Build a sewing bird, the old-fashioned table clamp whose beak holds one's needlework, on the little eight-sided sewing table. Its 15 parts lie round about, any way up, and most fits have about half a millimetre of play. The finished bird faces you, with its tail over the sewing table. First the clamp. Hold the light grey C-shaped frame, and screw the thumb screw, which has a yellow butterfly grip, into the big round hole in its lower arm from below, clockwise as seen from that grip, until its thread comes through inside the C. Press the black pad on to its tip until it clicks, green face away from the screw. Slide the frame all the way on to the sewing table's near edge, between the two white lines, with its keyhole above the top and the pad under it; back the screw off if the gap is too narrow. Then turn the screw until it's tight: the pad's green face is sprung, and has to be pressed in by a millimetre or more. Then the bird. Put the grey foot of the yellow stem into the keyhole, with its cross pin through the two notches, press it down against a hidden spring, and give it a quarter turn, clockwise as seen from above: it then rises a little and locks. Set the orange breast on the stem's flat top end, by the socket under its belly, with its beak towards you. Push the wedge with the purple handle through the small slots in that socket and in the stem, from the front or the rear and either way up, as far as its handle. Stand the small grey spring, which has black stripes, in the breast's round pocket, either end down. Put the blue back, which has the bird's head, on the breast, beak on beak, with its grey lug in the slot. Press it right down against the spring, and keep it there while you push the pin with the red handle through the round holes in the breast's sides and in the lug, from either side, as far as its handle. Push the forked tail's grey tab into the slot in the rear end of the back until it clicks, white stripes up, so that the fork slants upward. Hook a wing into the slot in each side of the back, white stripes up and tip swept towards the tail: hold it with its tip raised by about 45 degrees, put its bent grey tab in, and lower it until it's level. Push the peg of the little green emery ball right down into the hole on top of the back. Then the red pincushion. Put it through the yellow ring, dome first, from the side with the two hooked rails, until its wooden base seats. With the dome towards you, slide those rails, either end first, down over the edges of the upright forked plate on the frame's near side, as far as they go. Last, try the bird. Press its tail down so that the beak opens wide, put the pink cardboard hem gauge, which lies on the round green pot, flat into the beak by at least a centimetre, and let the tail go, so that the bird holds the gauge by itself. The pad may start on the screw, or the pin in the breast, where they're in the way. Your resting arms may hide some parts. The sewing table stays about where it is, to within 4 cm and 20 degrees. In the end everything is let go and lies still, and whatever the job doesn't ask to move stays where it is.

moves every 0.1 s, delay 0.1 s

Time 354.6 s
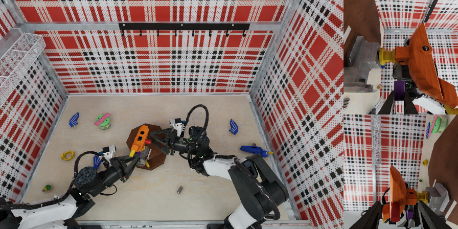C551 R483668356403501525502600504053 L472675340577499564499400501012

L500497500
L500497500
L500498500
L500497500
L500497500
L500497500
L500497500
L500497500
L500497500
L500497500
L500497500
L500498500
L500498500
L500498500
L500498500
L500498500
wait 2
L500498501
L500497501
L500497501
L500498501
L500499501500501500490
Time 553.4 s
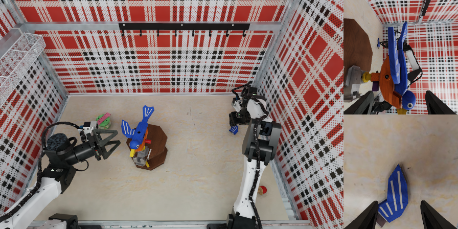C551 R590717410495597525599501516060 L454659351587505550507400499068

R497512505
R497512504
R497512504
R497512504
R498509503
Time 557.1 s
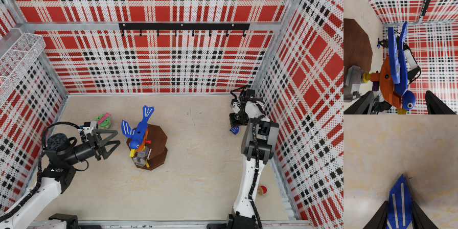C551 R589721411495597525599501516032 L454659351586505550507400498066

R487467486498504503490 L505489490513498512490
R476455473497508505490 L507487488515498515492
R462451454496513508490 L507485489517497518487
R452448443496516511490 L508486488518496521491
R448451439496519512490 L508487487520496525485
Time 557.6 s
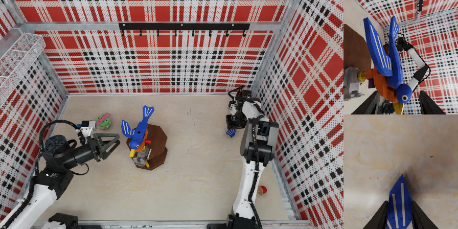C551 R578715398491598517599508507032 L457653345584509553523405479048

R448457441496521513490 L507488486521496528489
R448463440495523514490 L507489486523497533483
R448466440494524514490 L506489485525497536488
R447466440494524514490 L507492485527499539491
R447466440494524515490 L507496485529500542500
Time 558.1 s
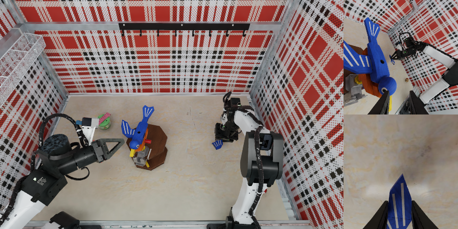C551 R556706374481597512596521482032 L464644336581520556551429451025

R447467438494524515490 L508502487530500544500
R447468437493525515490 L510506489531500544500
R449470440492524514490 L512512493531500544500
R452472443492524514490 L515518497532499545500
R464477454493521512490 L519524500533500545500
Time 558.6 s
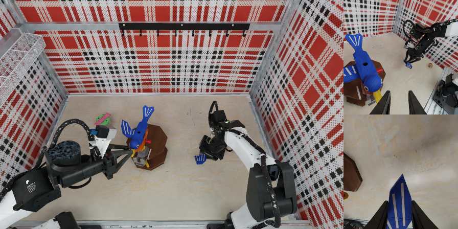C551 R533697349468594510585533459032 L473643327573535558566483427024

R473481464494519510490 L521525501534501543500
R486485481496514507490 L524526503535502542500
R494488491498509504490 L527526504535503540500
R500490498499506502490 L530524503535505538500
R501491499501503501490 L532524503534507537500
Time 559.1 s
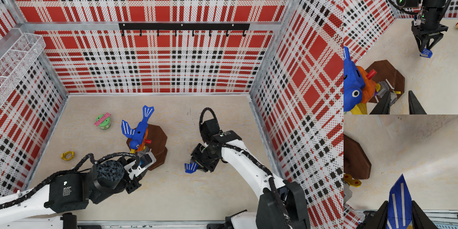C551 R526695340462592509575536444032 L487658323557547567549546426024

R501490499 L533526502533508538500
R502490499 L534527501533509538500
R502490499 L536525499533510537500
R502490499 L537522498533510536500
R502491499 L538519498532510535500
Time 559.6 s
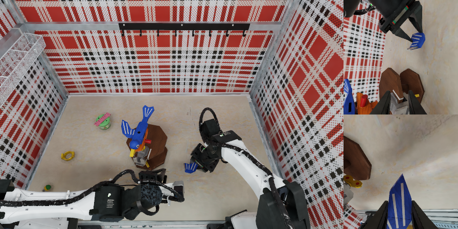C551 R526695340462592509574536443032 L501673320545547576502585447024

R502491499 L540516498532510535500
R502490499 L542514499532510534500
R502490499 L542515501532510534500
R502490499 L534511510524507524500
R502491499 L526505518516504514500
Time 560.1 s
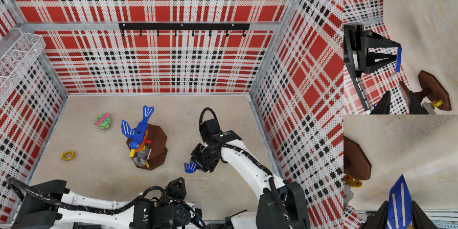C551 R526695340462592509574536443032 L515686319539538584455587482024

R502491499 L518497519510501505500
R502491499 L515494519506499500500
R502492499 L511495513504499499500
R502492499 L508498507
R502492499 L506499503
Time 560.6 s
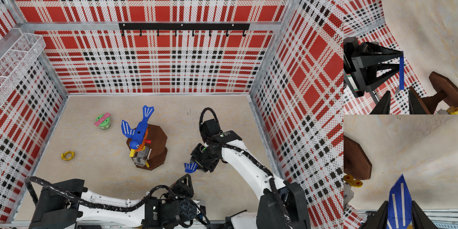C551 R526695340462592509574536444032 L519685324539533586451586489024

R502492499 L505500503
R502492499 L505501503
R502493500 L505502503
R501495501 L504502502
R500496502 L504502503
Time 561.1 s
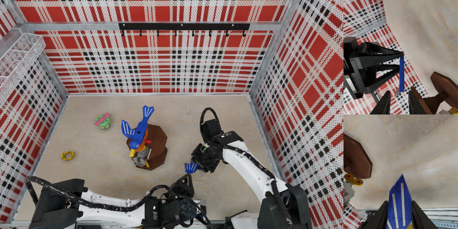C551 R527693339462592510574537444032 L519685324539532586451587490024

R500497502 L504502503
R500497503 L504502503
R500496503 L504502503
R500496503 L504502502
R500496503 L504502502
R500496503 L502500502
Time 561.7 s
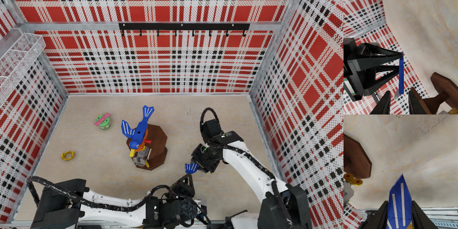C551 R527694339462592509574536444032 L520686324539533586451586490024

R499496503 L501499502
R499496503 L501499502
R499497503 L501499502
R500498502
R500498502
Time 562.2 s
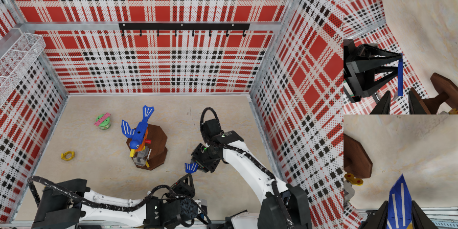C551 R527693339462592510574537444032 L520686324539532586451587490024

R500498502
R500498502
R500498502
R500498502
R500498502
hold
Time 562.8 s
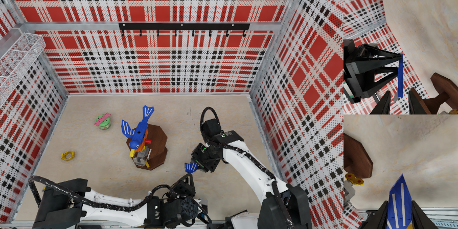C551 R526693339462592510574537444032 L520686325539532587451587490024

hold
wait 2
L503503505
L507505510
L508506514
L509506513
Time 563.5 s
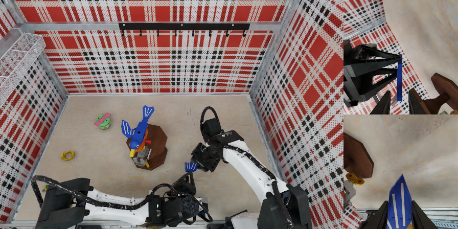C551 R527692340462592511574537444032 L521687328537532588451586489024

L508503508
L509502504499503499500
L508502503499503499500
L508503504499503499500
L507504504499503499500
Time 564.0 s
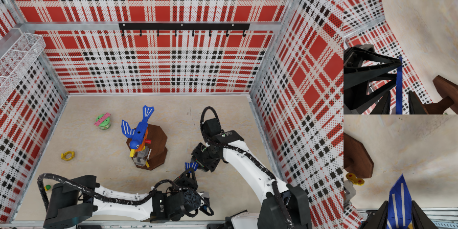C551 R527692340462592511574537444032 L523688332536531588451587490024

L507504504
L507503503499503499500
L506502501499503499500
L505501499
L505501498
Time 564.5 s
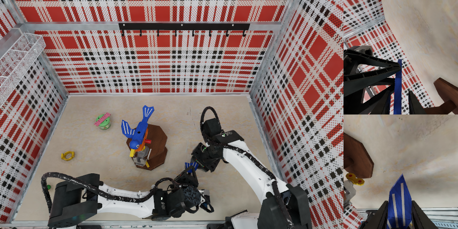C551 R527692340462592511574537444032 L524689334537531588451587490024

L504501498
L504501498
L504501498
L503502498
L503501498
L503502498
L503502498
L503502498
L503502497
L503502497
L503502498
L502501498
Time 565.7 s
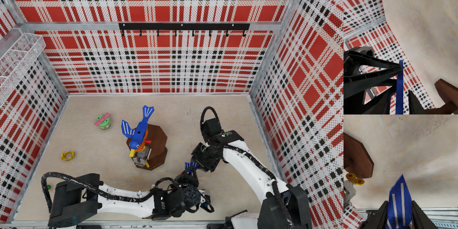C551 R527692340462592511574537444032 L524689334537531587452587490024

L502501498
L502501498
L502501498
L502501498
L502501498
L502501498
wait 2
L500501499499500500477
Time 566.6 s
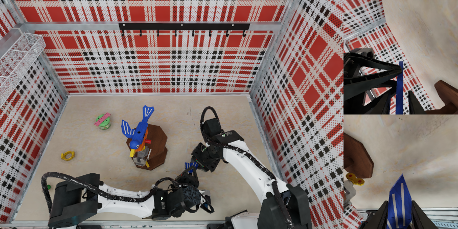C551 R527692340462592511574537444032 L525689333538531587452587490024

L500500499499500500477
L500500499499500500493
L500500499500500500494
L500500499500500500494
L500500499500500500494
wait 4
R500501500500500500514
R500501500500500500514
